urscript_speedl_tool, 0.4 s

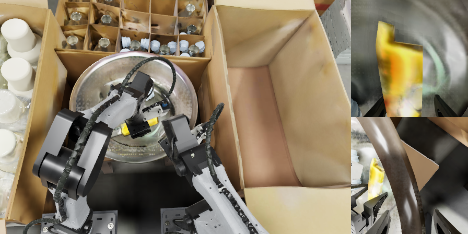R 95 747 208, -7 92 39, 63 34 -70, 58. L -14 827 297, 14 99 4, 41 -2 -91, 63. Camera 1143, 12 92 37, 99 -13 0

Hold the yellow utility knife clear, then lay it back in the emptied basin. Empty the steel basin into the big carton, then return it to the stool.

speedl(in_tool([0.001, -0.001, 0.010, 0.00, 0.01, 0.01]), a=5) # right
rq_move(213) # right
speedl(in_tool([-0.002, -0.001, 0.005, 0.00, -0.01, 0.00]), a=5) # left
rq_move(197) # left
